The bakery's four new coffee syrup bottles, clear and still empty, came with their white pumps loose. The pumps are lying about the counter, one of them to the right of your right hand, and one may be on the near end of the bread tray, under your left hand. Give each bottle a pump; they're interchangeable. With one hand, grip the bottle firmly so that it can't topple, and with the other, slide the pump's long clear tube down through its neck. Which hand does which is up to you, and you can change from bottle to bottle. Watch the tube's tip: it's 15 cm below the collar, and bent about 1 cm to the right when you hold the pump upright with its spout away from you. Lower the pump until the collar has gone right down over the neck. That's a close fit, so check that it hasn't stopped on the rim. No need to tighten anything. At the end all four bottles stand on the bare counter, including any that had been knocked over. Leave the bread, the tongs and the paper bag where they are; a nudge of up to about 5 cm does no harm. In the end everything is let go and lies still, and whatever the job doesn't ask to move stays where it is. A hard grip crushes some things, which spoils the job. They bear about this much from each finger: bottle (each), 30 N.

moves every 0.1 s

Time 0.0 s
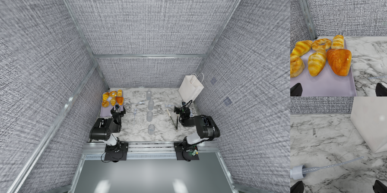C552 R596705379510541591600495492093 L430696367480514597598508519094

R503501504497501501462 L507500499500504500500
R507502508494501501462 L513501498500509500500
R512500515489502502481 L523501495499515499500
R516496521487502503500 L531500494500520499500
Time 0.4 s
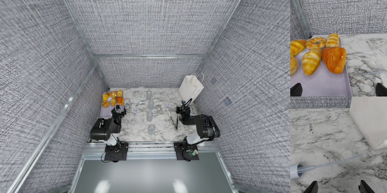C552 R598707381511548587599495490056 L433697366488516598599508511094

R518497521483502504500 L537497493501524499500
R518502516479502505500 L540497493501526499500
R518507508476502505500 L542496491501528499500
R518512502473501506500 L543495490501529499500
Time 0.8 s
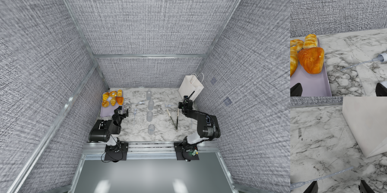C552 R605703389512560579599497487056 L444697364512517598599505486094

R517517492471501506500 L543496488501529499500
R516517485470501506500 L543497486500529499500
R514515476471501506500 L542498484500529499500
R514512471471501506500 L542497483501529499500
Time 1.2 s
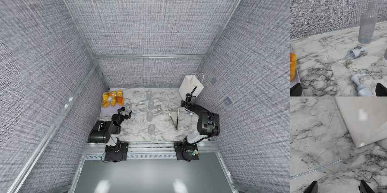C552 R612706388512578561599498484056 L455698361539518591592503460094

R513511466471501506500 L542496483501529499500
R513509464471500506500 L541496483501529499500
R511508463471500507500 L541496483501529498500
R511508462471500507500 L542495483501530498500
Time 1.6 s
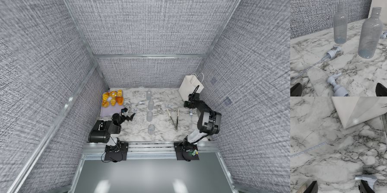C552 R618707380510591540598497481056 L466697356561517578579501438094

R510507463472500507500 L542496482500530498500
R510507464472500508500 L540496481501530498500
R511506466471500508500 L539497480500530498500
R511505468471500508500 L537499478500530498500
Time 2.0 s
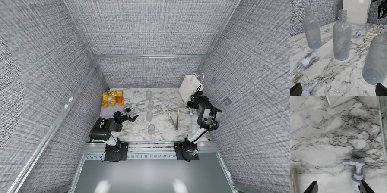C552 R624708374506598518598498479056 L477697352580515558559499419094

R505503473478499506500 L527498483500522499500
R504503473479499505500 L524499484500520499500
R504501474479499505500 L522500484500519499500
R507501478480500505500 L523500485500519499500
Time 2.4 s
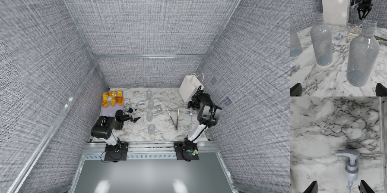C552 R627709371502600503598499479056 L484696348590514542542498409094

R504501479484500504500 L517500489499514499500
R501501477484499504500 L514499490499513499500
R501500479485499504500 L512500491499511499500
R503499483486499504500 L513500491499511499500
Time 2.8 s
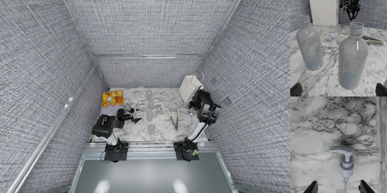C552 R629710370500600494598498479056 L488696346594513532533498405094

R503500482487500504500 L512501491499511499500
R502500481487500504500 L512500491499511499500
R501499482487499504500 L511500492499511499500
R501499483487499504500 L511500492499510499500
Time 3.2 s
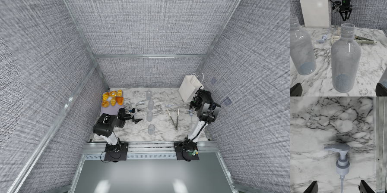C552 R631710368499599488598498478056 L490696345596512524525497403094

R499499484489499504500 L508501494499507499500
R498499483490499503500 L505501495499505500500
R497498484492499503500 L503501496500504500500
R497498486493499503500 L503500497500503500500
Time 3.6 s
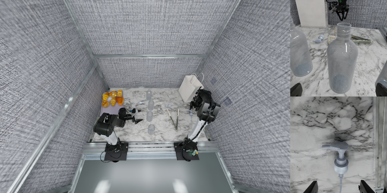C552 R631710368498599485598498478056 L491696344597512522522497403094

R497498487493499503500 L503499497500503500500
R497498487493499503500 L503499498
R497499488494499502500 L503499498
R497500490495500502500 L502499499
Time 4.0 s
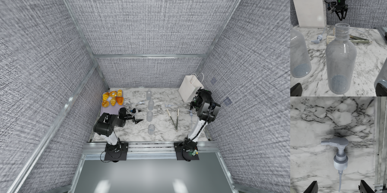C552 R631710366497598481598499479056 L492696344597512520520497402094

R498500493496500501500
R499500496
hold
hold
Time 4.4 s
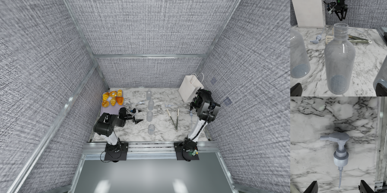C552 R631710364496598478598499479056 L492696343597512519519496402094

hold
hold
R501512498 L514497501500500499500
R502524495 L528495503501500498500
R502536493 L539497507501499497500
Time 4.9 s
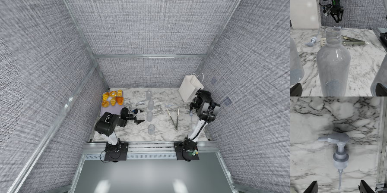C552 R631713362496597477598499479056 L498696342598511514514496401094

R501541494 L540499514501496497500
R502532500503500499500 L528499517501493497500
R502528502504499499500 L522499517502492497500
R502525502504499499500 L519501517502492497500
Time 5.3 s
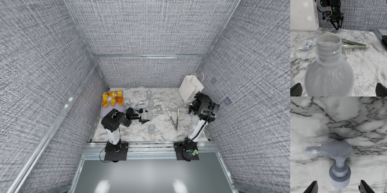C552 R631722360496597477598499479056 L509698343599511514514496401094

R501521501503500499500 L515502514502494497500
R500516501 L509501512502494498500
R500511502502500499495 L502497510502494498495
R500508501501500500495 L500495509502495498495
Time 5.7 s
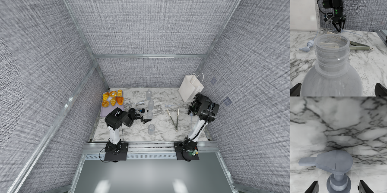C552 R631725361497598479598499479052 L512699345598510516516496401090

R499507499501500500491 L500496508502496498491
R499507499500500500491 L500497507502496498491
R498507499500500500491 L500498506502497498491
R499505499500500500491 L499498506501497499491
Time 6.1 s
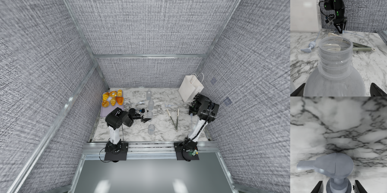C552 R631726361497598479598499479039 L512699346598509517517496402077

R499504499500500500491 L499498504501497499491
R499503499500500500491 L499498503501498499491
R499496501500500500491 L500499502501499499491
R500491502500500500491 L500501501500500500491
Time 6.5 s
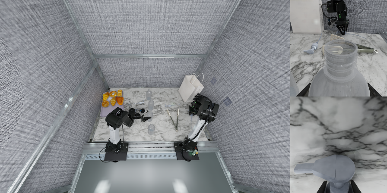C552 R631727360497598479598499479029 L512698347598508519519497402065

R500478504500500500491 L500502500499500500491
R501465506500500500495 L500502500499500501495
R492456507503498501495 L500502500499500501495
R481453504506496503495 L500503500499500501495
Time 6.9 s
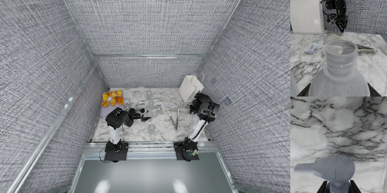C552 R632721362497598480598499479029 L512698347598508519519497402065

R471451500508494504506 L500502500499500501506
R473455501509494504500 L500502500
R469458500510493505500 L500502499
R465462498510493506500 L499502499
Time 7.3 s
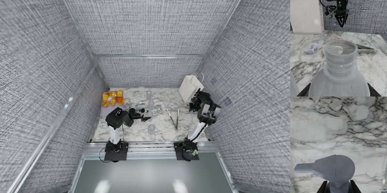C552 R625711363496599488599502484029 L512698347598508519519497402065

R460462498512492507500 L499502499
R466466500511493506500 L499502499
R466465501512493506500 L499502499
R464466501513492506500 L499502499
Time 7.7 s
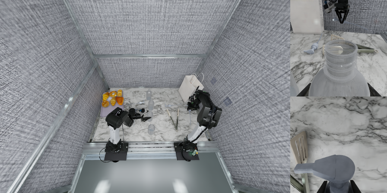C552 R615703363492600496599508492029 L512698347598508519519497402065

R458464499515491507500 L499502499
R466468501513493505500 L499502499
R467467503515493506500 L499502499
R465468503515492506500 L499502499
